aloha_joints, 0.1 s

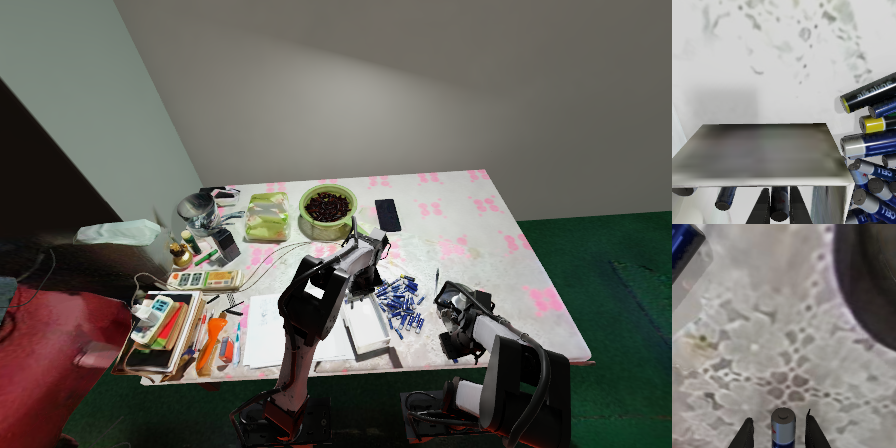R joints -22 74 22 -31 -5 -33, 165 -250 16, 15 5 -99, 20 -98 -1, 28. L joints -33 120 87 -57 1 -45, 328 -14 60, 1 -1 -100, 21 -98 1, 10. Camera -110 64 904, 65 -1 -76, -5 -100 -3
[-0.575, 2.101, 1.519, -0.988, 0.016, -0.782, 0.11, -0.392, 1.289, 0.379, -0.549, -0.090, -0.582, 0.31]

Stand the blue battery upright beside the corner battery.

[-0.578, 2.115, 1.491, -0.951, 0.016, -0.783, 0.03, -0.398, 1.289, 0.378, -0.542, -0.092, -0.589, 0.31]
